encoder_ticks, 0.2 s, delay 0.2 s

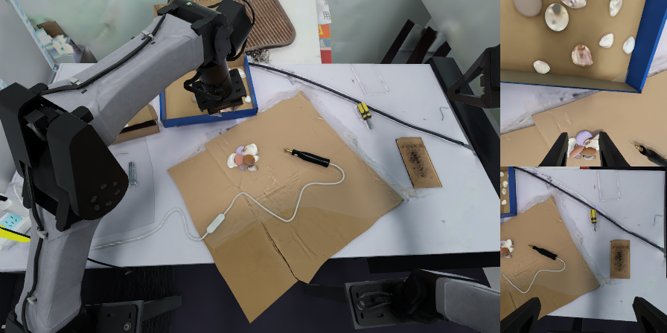R joints -13 77 99 -84 -6 -11, 276 -351 316, 47 2 -88, 1 -100 -2, 92. L joints -34 139 133 -71 0 -48, 437 23 98, 19 -11 -98, 23 -96 15, 31. Camera 61 7 564, 42 -6 -90, -7 -100 3
1903,2919,3171,1090,1978,1917,92,1665,3624,3560,1238,2045,1501,31

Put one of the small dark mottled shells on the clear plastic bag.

1903,2919,3171,1090,1978,1917,92,1597,3590,3509,1186,2034,1317,30
